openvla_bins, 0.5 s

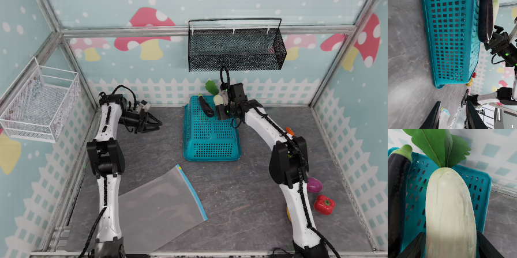R 138 -85 1050, -21 -6 98, 95 -26 19, 61. L -155 -14 989, 90 23 37, 43 -55 -71, 31. Camera 887, 0 -63 -78

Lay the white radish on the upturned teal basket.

128 128 129 128 128 128 172 128 128 128 128 128 128 86
